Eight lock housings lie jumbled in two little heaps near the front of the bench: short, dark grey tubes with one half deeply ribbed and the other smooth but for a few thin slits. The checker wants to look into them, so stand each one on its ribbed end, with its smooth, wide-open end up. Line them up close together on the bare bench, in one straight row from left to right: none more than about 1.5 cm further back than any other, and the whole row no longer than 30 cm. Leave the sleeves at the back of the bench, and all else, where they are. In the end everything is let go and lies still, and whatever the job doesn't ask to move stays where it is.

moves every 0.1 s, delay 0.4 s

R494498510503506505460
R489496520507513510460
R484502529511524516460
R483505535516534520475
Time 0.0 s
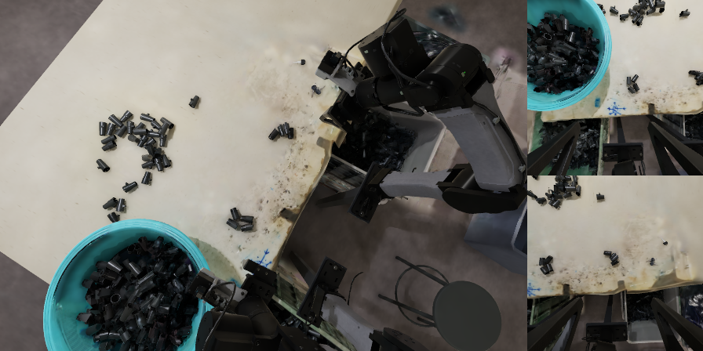C580 R545636318458587526550498587092 L489638216461589524551499586092

R483522529515540521485
R480534524514544521500
R482556513500541508500
R484569504487538496500
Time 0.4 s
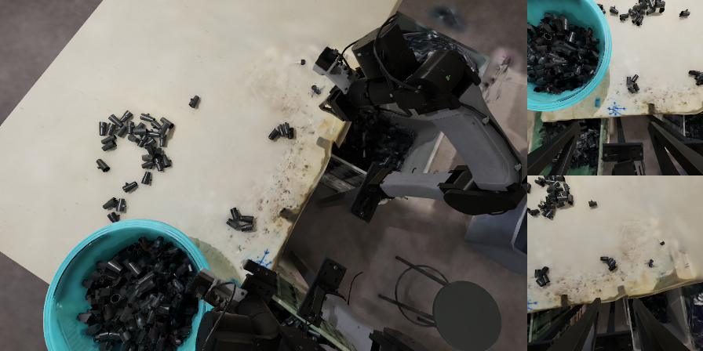C580 R542641323458584534560498580038 L489638216461589524551499586092

R487565497470531486500
R493563487456525479500
R492541486450520482500
R493527485447518485500
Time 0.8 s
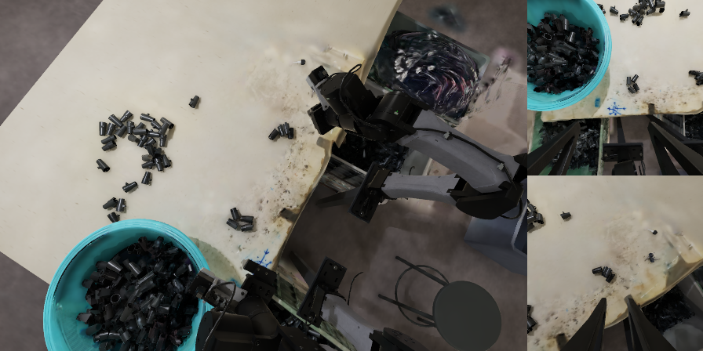C580 R537660324468581549583499555029 L489638216461589524551499586092

R493524489450515487500
R493526491452512488500
R494530495462509491500
R495532499471506494500
